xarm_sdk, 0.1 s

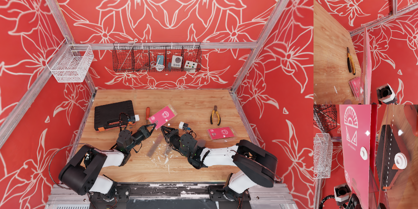R 280 25 165, 76 63 -12, -9 -8 -99, 18. L 297 79 172, 65 -76 -1, -30 -27 91, 9. Camera -133 58 875, 64 0 -77, 0 -100 -1
right.set_servo_cartesian([279.6, 24.7, 165.2, -96.9, -0.3, -50.3])
right.set_gripper_position(161)
left.set_servo_cartesian([296.8, 78.5, 172.0, 90.6, -24.0, 40.6])
left.set_gripper_position(80)

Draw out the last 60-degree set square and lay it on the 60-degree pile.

right.set_servo_cartesian([279.6, 24.7, 167.2, -96.4, -0.2, -50.2])
right.set_gripper_position(164)
left.set_servo_cartesian([295.6, 74.0, 184.2, 89.7, -29.2, 40.6])
left.set_gripper_position(49)
